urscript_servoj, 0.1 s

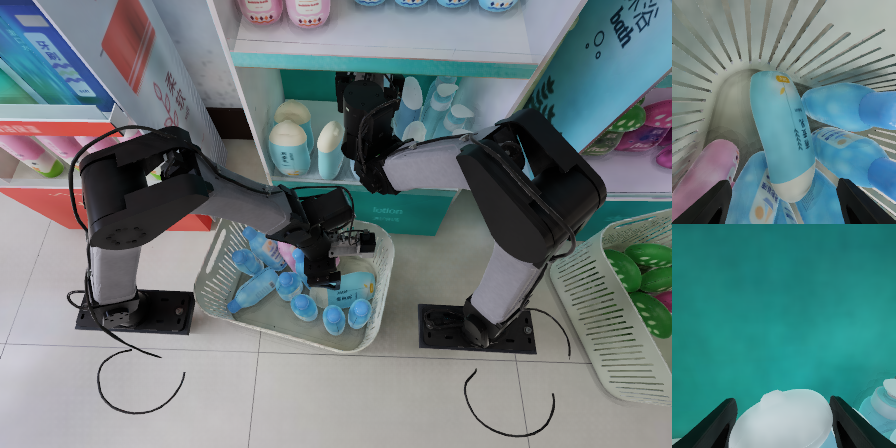R joints 41 104 51 51 47 0, 430 -104 403, 99 -11 -5, -11 -99 3, 69. L joints -65 120 59 -13 21 15, 118 -50 138, -20 -37 -91, -97 -8 25, 76. Camera -99 -64 905, 39 2 -92, 5 -100 0
servoj([0.7234, 1.8184, 0.8856, 0.8937, 0.8285, -0.0041]) # right
rq_move(63) # right
servoj([-1.1258, 2.1004, 1.0376, -0.2312, 0.3602, 0.2632]) # left
rq_move(43) # left

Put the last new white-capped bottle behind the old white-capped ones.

servoj([0.7050, 1.9007, 1.0011, 0.6860, 0.8701, 0.1366]) # right
rq_move(174) # right
servoj([-1.1358, 2.1104, 1.0364, -0.2275, 0.3505, 0.2628]) # left
rq_move(44) # left
